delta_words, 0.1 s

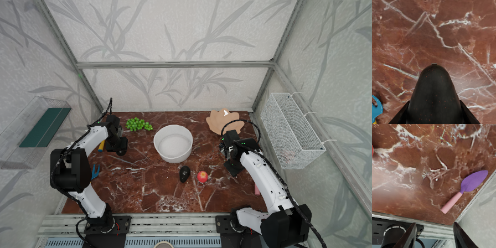R 236 720 328, 22 97 13, 83 -26 50, 47. L -374 799 483, -3 99 15, 99 1 12, 57. Camera 886, 0 76 64, 100 0 0

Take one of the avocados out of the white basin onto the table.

R tipaway 0 close 1 L left 19 up 3 away 24 tipaway 2 cw 4 tipright 1 close 7
